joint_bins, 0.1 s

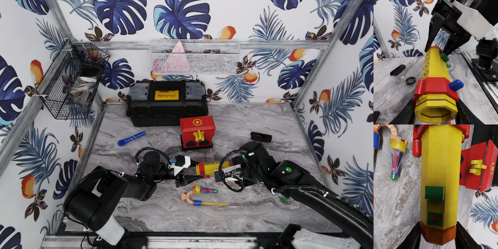R joints 43 63 55 -43 7 -65, 238 -114 201, 54 32 -78, 78 15 60, 43. L joints -29 92 24 63 57 9, 233 14 178, 8 -100 -5, -99 -7 -8, 48. Camera -122 54 900, 63 1 -78, 1 -100 0

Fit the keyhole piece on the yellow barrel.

128 128 128 128 128 128 0 128 128 128 128 128 128 104
